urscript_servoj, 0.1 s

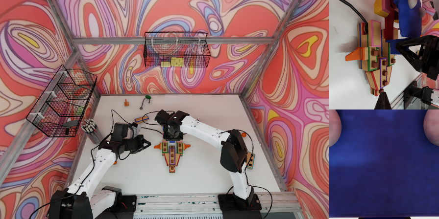R joints 50 120 107 -68 11 52, 306 17 114, 24 0 -97, -5 -100 -1, 31. L joints -12 64 40 -29 40 -33, 248 143 154, 32 -73 -61, -2 -64 77, 0. Camera -116 69 891, 63 -1 -78, -1 -100 0
servoj([0.8772, 2.1011, 1.8636, -1.1785, 0.1962, 0.9154]) # right
rq_move(169) # right
servoj([-0.2020, 1.1129, 0.7001, -0.5087, 0.7035, -0.5785]) # left
rq_move(255) # left

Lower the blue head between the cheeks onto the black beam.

servoj([0.8717, 2.0913, 1.8502, -1.1506, 0.2229, 0.9149]) # right
rq_move(255) # right
